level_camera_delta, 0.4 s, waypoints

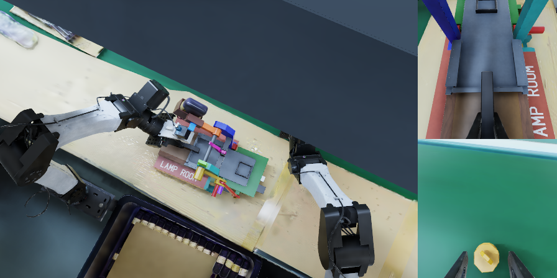R 280 1027 366, 17 60 78, 98 1 -22, 47. L -82 985 266, 64 71 -28, -39 -1 -92, 14. Camera 1053, 0 96 27, 100 0 0

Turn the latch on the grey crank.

R493465462501500500501 L500500500500500500486
